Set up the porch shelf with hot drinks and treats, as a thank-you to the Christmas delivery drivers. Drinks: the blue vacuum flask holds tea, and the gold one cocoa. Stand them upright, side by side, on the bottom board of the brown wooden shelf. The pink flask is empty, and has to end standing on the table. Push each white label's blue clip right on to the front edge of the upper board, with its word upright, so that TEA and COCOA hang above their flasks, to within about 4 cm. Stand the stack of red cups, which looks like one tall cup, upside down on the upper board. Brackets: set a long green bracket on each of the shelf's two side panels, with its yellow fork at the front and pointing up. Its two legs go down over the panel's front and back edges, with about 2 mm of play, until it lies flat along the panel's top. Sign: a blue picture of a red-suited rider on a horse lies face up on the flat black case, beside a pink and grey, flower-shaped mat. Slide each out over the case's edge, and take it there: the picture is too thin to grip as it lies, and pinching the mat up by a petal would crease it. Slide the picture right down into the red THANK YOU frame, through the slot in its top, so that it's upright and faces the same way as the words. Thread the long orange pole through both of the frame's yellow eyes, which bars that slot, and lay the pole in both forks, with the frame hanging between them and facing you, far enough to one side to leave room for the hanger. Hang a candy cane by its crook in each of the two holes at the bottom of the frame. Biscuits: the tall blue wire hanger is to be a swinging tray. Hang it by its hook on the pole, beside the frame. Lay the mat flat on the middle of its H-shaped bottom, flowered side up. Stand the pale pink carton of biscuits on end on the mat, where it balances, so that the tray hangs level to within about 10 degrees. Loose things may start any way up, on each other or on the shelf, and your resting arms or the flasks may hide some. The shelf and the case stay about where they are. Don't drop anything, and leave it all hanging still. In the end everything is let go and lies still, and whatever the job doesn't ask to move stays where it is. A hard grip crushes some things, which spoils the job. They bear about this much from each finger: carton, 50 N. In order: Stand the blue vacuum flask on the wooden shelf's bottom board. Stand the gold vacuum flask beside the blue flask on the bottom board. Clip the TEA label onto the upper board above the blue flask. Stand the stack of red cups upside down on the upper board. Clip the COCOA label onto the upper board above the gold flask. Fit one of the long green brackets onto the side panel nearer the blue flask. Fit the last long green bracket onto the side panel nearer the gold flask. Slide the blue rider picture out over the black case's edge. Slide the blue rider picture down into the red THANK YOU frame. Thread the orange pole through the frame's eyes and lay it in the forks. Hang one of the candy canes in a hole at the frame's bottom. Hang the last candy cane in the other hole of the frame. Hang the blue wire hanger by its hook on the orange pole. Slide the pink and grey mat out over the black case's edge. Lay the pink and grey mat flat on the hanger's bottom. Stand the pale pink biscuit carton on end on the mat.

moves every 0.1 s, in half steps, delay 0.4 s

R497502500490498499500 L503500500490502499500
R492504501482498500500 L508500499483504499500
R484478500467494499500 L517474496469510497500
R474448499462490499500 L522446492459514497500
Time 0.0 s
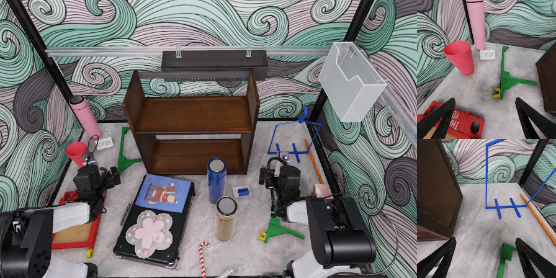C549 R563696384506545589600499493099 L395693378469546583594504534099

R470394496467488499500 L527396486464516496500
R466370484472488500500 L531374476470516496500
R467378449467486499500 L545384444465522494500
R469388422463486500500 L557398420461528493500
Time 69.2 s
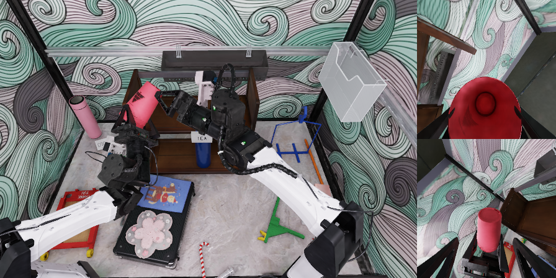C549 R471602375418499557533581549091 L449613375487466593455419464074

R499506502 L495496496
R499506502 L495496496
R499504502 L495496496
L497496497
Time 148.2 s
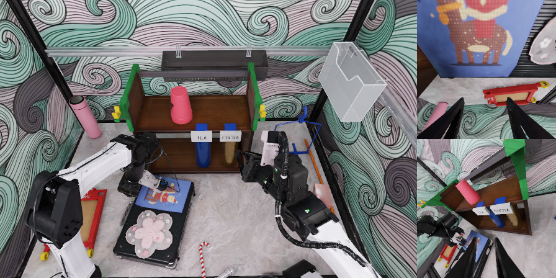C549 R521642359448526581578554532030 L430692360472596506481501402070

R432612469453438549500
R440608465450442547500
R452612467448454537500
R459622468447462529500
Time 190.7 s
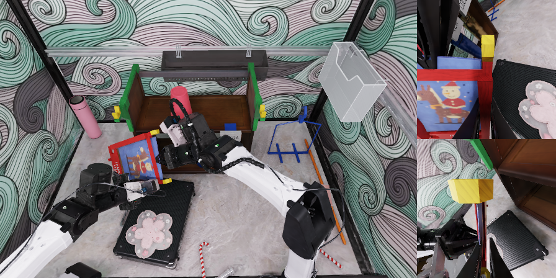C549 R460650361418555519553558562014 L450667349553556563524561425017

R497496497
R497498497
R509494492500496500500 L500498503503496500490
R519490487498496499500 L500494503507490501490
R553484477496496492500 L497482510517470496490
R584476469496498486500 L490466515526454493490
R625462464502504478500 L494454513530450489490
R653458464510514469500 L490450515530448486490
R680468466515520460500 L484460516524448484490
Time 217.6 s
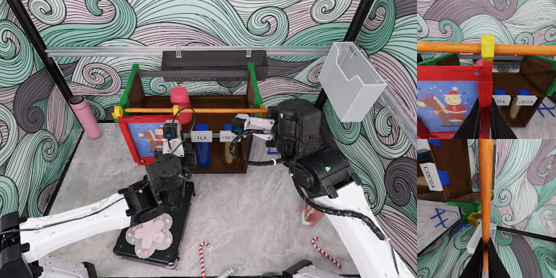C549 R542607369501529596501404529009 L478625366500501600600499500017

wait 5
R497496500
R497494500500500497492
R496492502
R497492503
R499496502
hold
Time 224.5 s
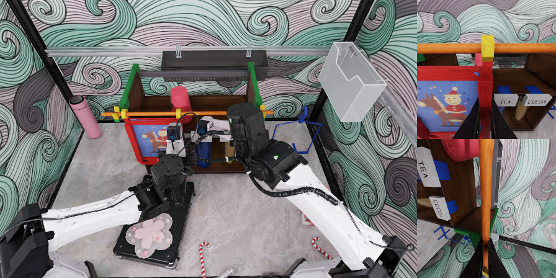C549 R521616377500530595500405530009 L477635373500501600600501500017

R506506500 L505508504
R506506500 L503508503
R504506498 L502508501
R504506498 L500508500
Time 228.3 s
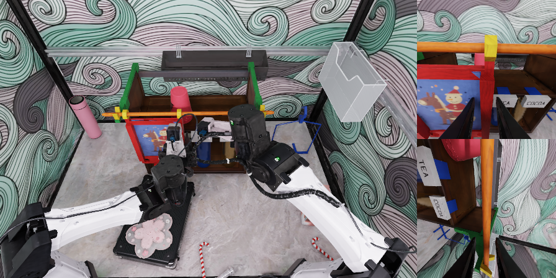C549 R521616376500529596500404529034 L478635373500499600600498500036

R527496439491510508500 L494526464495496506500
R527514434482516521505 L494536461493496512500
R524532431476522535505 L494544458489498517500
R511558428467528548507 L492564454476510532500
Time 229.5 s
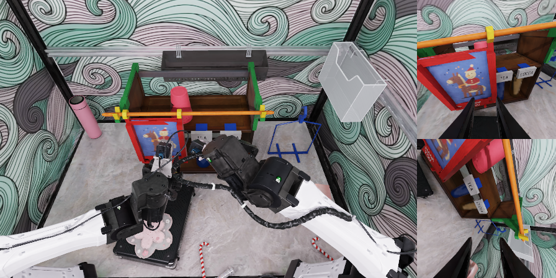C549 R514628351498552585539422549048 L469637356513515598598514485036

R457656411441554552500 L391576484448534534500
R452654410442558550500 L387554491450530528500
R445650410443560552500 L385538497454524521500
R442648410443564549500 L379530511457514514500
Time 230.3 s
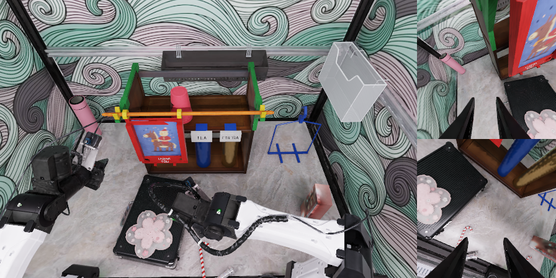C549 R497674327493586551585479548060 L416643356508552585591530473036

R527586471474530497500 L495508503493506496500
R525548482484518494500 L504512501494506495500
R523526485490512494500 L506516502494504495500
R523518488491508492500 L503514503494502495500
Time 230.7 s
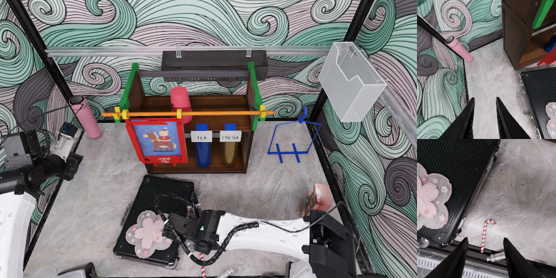C549 R491695317491594532597501525060 L397645361501565576592529475036

R527516489492506491500 L503514503494502495500
R527516489492504488500 L502514504494502495500
R530516489492504488500 L500508503
R529516490493504489500
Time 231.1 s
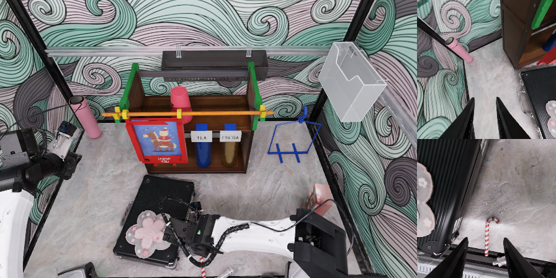C549 R491701316491596528598504517060 L397645361502565576592529473036

R526512493495502491500
R517506496498502493500
R508500499
hold
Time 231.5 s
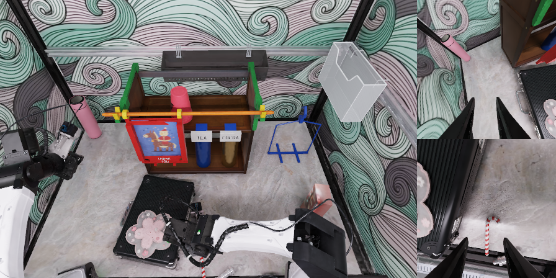C549 R491702315492596526599504516060 L397647361504567574592526471036

hold
hold
hold
hold
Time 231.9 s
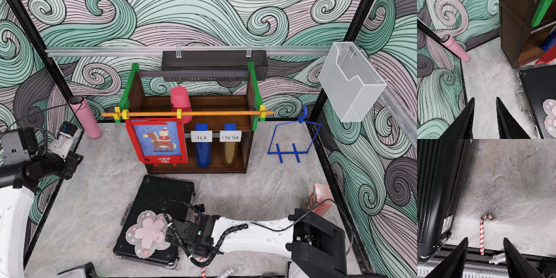C549 R494704314496597524599501515060 L398647361505567574592526471036

hold
R493504505500498503500
R489510509500498506500
R482530519502496507500
R475546526502494510500
R481560526502494507500
R489564522502496504500
R491554516500496503500
R495546512499496502500
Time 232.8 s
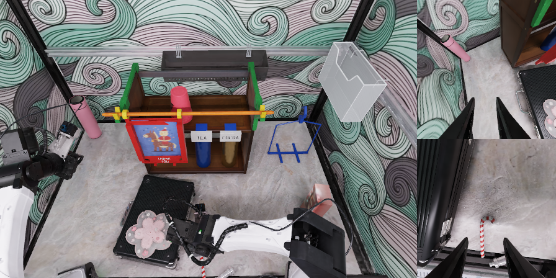C549 R494706316495597525599501514060 L397647361504567574592526471036

R492530509
R492520506
R490510502
R492506501
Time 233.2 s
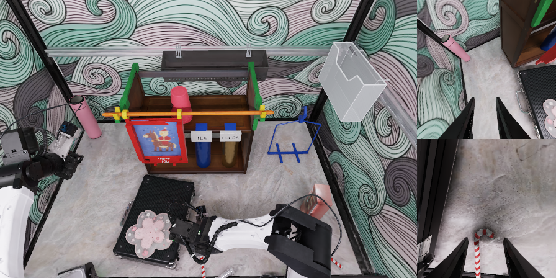C549 R495716318497597525599500514060 L397647361504567574592526471036

R492506501
R494506500
R494506500
R496506499
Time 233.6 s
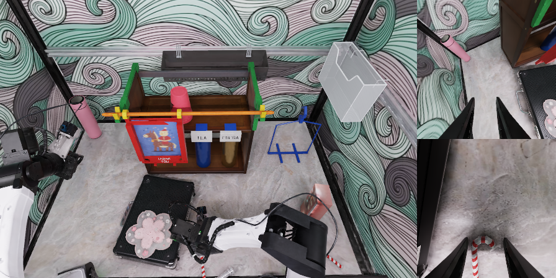C549 R495719319496597525599500514060 L397647361504567574592526471036

R496504499
R496504499
R496504499
R496504499
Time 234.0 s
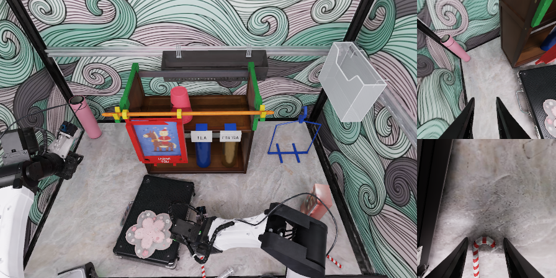C549 R495719319496597525599501514060 L397647361504567574592526471036

R496504499
R496504499
R496504499
R496504499
R496504499498498499460
R496504499498498499460
R498504499498500499460
R501504498500500497464
R504504498498500496464
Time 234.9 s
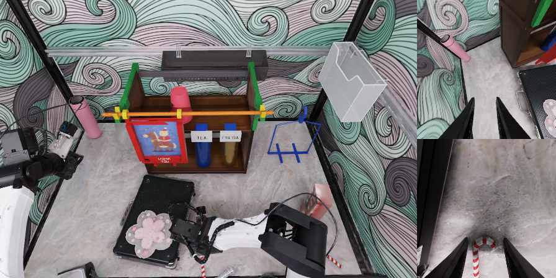C549 R494719319495597525599501515051 L397647361504567574592526471036

R504504498498500496464
R504504498
R504504498
R504504498
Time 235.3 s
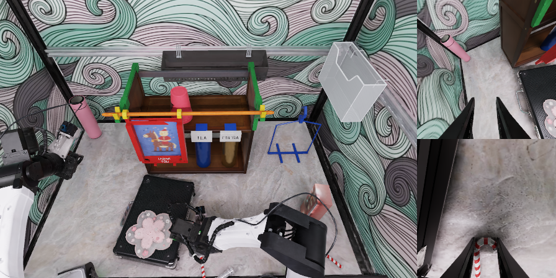C549 R494719319494597525599502515037 L397647361504567574592526471036

R504504498
R504504498
R504504498
R504504498
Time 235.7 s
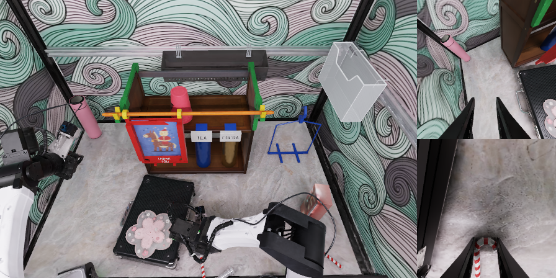C549 R494719319495597524599501515037 L398647361505567574592526471036

R504504498
R504504498
R504504498
R504504498
R504504498
R504504498
R504500498 L521502497503506490500
R506496500 L542504494505512481500
R508488499 L598500489516534453500
R507478501500500497490 L646498482524554431500
R507466504 L672502472527568421500
R506456505 L677496466530574421500
R498444509500500503490 L673496459531580429500
R491436511502498507490 L665492456534582435500
R473424517506490518490 L655498450534582445500
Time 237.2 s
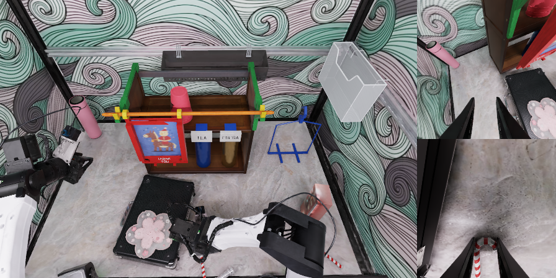C549 R495718319497597524599500515037 L409648359526559576591511460036

R460418519508484528490 L647504443533582452500
R438394527517466551490 L630506442529578459500
R419370534525452573490 L617508442527572465500
R416342541538440595490 L600508446524564471500
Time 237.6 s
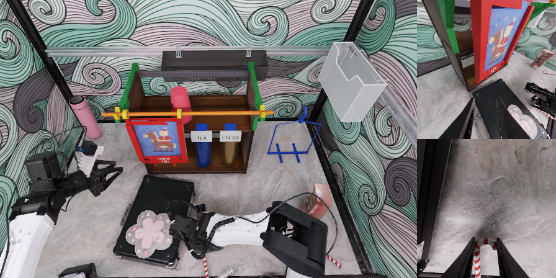C549 R496715320500597522599496516037 L433652354568534565571490430036

R418326541547432605490 L591510448523558475500
R426318542559428607490 L580514455514548480500
R426308542570424606490 L572526458504542485500
R434302538583426601490 L552530466496532492500
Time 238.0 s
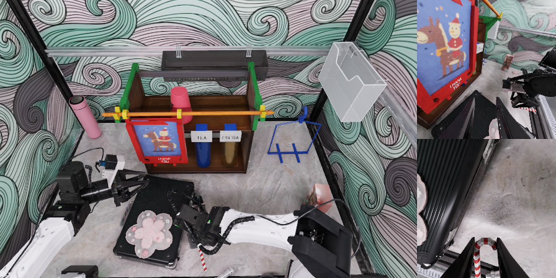C549 R491703323477594526594515530037 L453658347592513536538486408036

R443294533594428597490 L537534471493522496500
R456296528602432591490 L519522477494514498500
R468296523608436586490 L511516481496508499500
R478334526598450570490 L505514481494506500500
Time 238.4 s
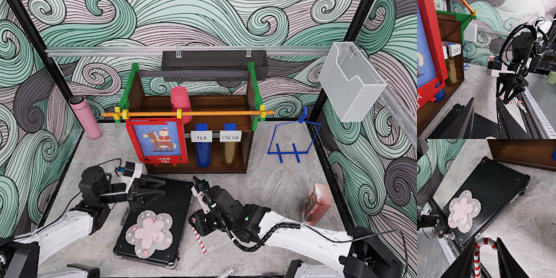C549 R486684330433567530569543559037 L466662342599503513513487402036

R488374527586462554490 L504516483493506499500
R493414518561474536490 L504516483492506501500
R497438513543484526490 L504518483492506501500
R498442499533488520490 L504516485493504502500
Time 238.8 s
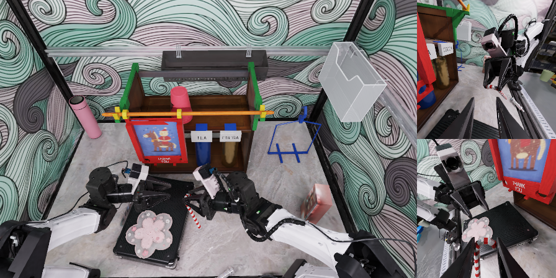C549 R481666339407528526535535587037 L469664341600502508508487401036

R500442494527492518490 L502510491
R501440493524494515490 L501506496
R501444493520496514490
R502448494518496513490
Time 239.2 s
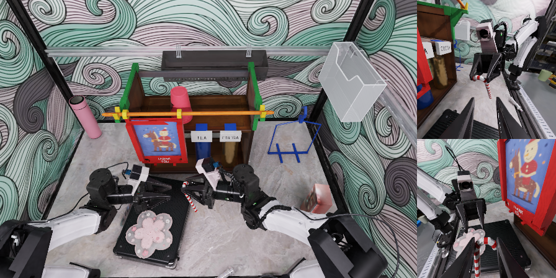C549 R480662345403512520522520595037 L469665340600502506506485401036

R502448494518496513490
R501450496517498511490
R501456496515498510490
R500466497511500509490
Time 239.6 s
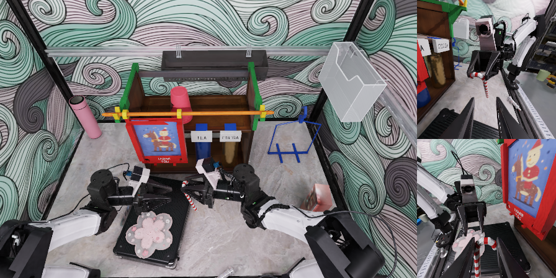C549 R480661345402509519520517596037 L470666339600502505506484401036

R498480499506500505490
R500494500
hold
hold
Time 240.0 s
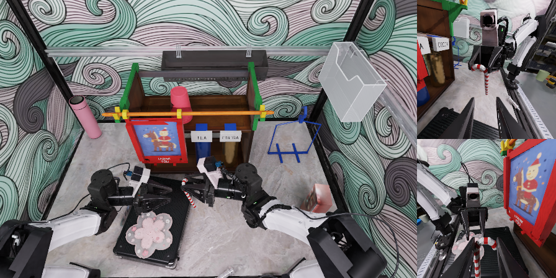C549 R480656344402504518518512598037 L470666339600503505506483402036

hold
R499504502
R499504502
R499506502 L506492508504494495500
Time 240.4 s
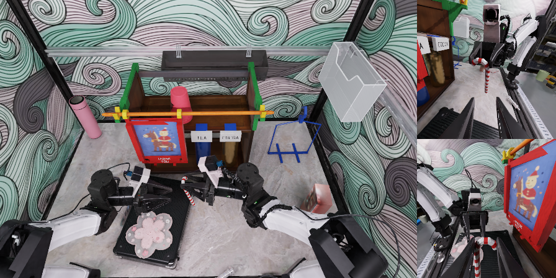C549 R480654344402502518518510598037 L470666339600503505506483402036

R500506500 L513484516506486492500
R500506500 L530484520506478487500
R500506500 L543486526503472484500
R500506500 L556498521497478487500
R500504500 L560502516495484491500
L551498517498490493500
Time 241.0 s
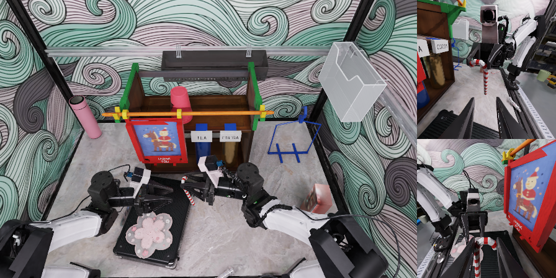C549 R480654344402501518518510598037 L471665338600501506506485401036

L543492518500492494500
L528484523502492494500
L520480522502492494500
L510484522501494496500
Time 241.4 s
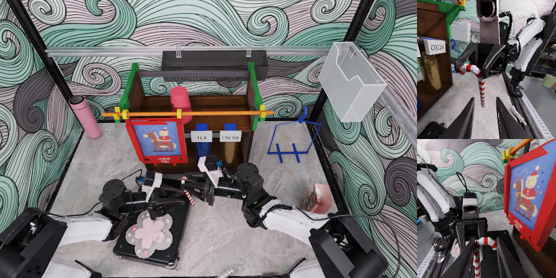C549 R480654344402502518518510598037 L481667337600498510509483402036

L506488521501494496500
L505490519500494497500
L505492519
L506492518
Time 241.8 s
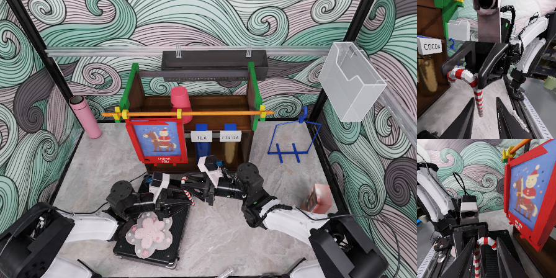C549 R480654344402502518518510598037 L485667337599497511510483402036

L504492514
L502496510
L500496503
hold
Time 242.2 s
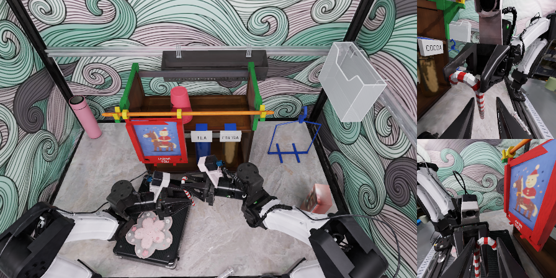C549 R480654344402502518518511598037 L485666338599497512511483402036

L500498500501500498464
L500498500501502498464
L500500500501502498485
L500498500500502500492
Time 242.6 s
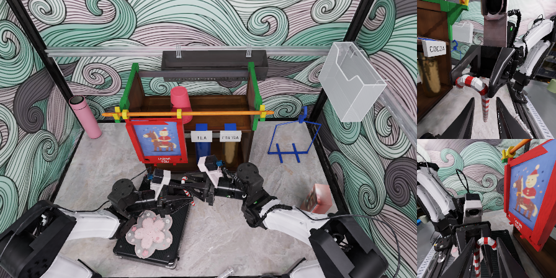C549 R480654344402502518518511598037 L486666339599496513513482402036

L498498499502500501492
L500498500502500501492
hold
hold
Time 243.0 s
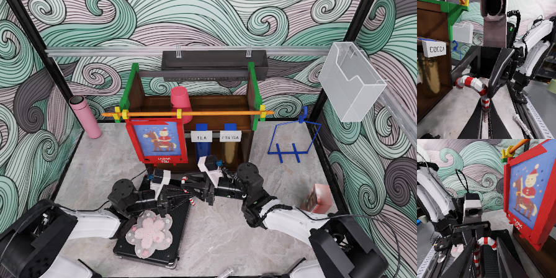C549 R480654344402502518518511598037 L486666339599496513512482402009

hold
hold
hold
hold
hold
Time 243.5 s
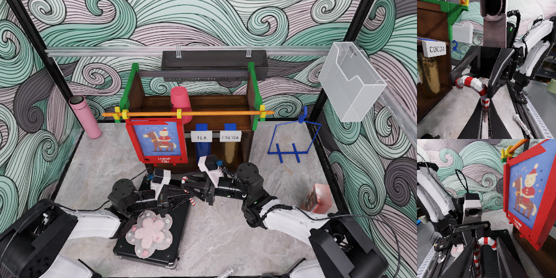C549 R480654345402502518518511598037 L486666340599496513512482402009

hold
R500502500500500500522
R500502500500500500522
R500502500500500500520
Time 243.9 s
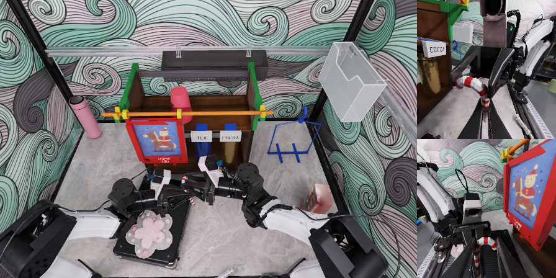C549 R480654345402502518518511598037 L486666340599496513512483402009

hold
hold
hold
R511504493498498499500
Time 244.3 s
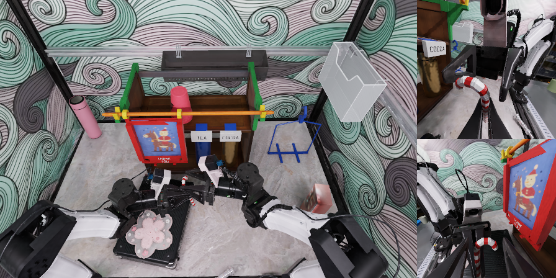C549 R480654345402502518518511598058 L486666340599497513513483402009

R520506488498494499500
R548524477489492491500
R572538467483490486500
R589552462472494477496 L484508507512496505492
R590566461463498469500 L467516514524490512492
R586564457459502465494 L426512535560476519492
R582562452457504464500 L390510546592464525492
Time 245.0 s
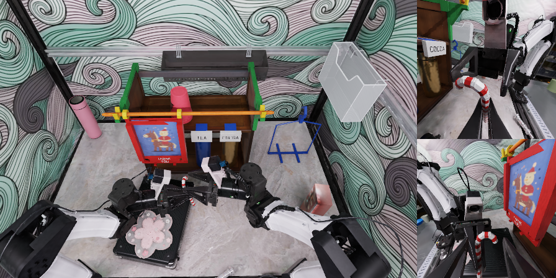C549 R484655344402504517517512598058 L486666340599497513513483402009

R581556448457506461494 L370530558595458530492
R582546446460508461500 L369548560589456533492
R586540441463510461494 L383582574558460533492
R589542434462512458500 L393610587533460533492
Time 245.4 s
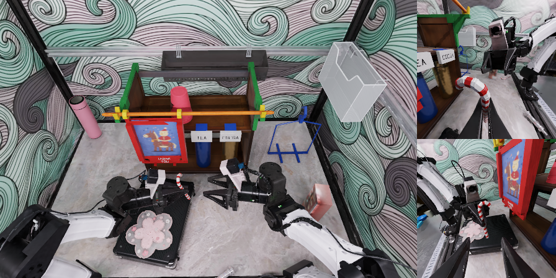C549 R499659341403516520523520595052 L479664344598497522522502402009

R597548425462514452495 L421606588511470525492
R604548420461514447500 L443584583501480517492
R619546417462516439495 L469538568507488511492
R629544412463516435500 L480518551506492505492
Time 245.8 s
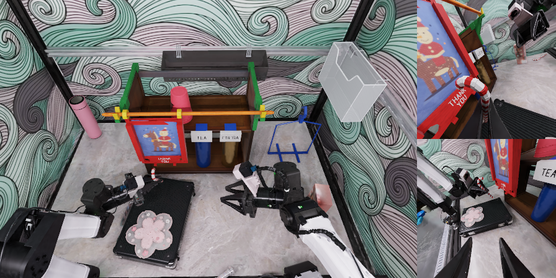C549 R512662337410535525535527590045 L457671357589499546542542420009

R639540413465514429494 L488512524
R644538412464510428500 L491516511
R650534415467506428500 L492518504494498500492
R652530419465502429500 L493518502494498500492
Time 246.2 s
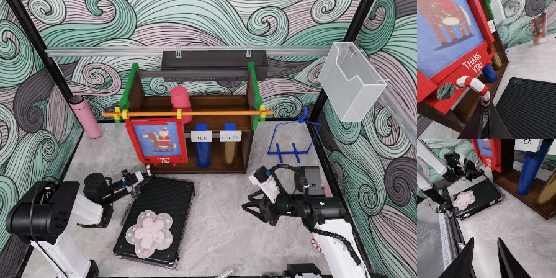C549 R529666332426559532554525580039 L449683370583505556547548426009

R652532419463494432500 L493520502493498499492
R652528424462488437500 L495518503493498499492
R655532424460484442500 L496516502493498499492
R654534426457480446500 L497510500
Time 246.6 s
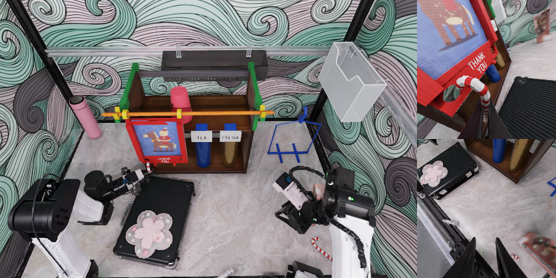C549 R554669326457583535573509568034 L448682372582504556547551428009

R631536428458480460500 L497506500
R611536434462482471500 L497504500
R568528444470488486500
R532524456476494498500
